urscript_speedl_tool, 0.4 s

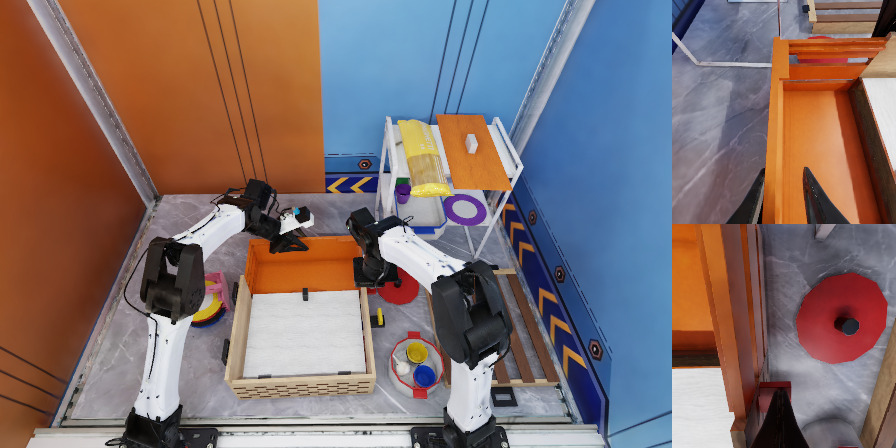R 88 798 488, 1 99 14, 100 -1 3, 0. L -94 790 612, 76 65 6, 4 3 -100, 29. Camera 891, -1 76 65, 100 1 0

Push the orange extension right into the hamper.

speedl(in_tool([0.001, 0.000, 0.000, 0.00, 0.00, 0.00]), a=5) # right
rq_move(255) # right
speedl(in_tool([-0.005, 0.022, 0.000, -0.04, -0.01, -0.04]), a=5) # left
rq_move(182) # left
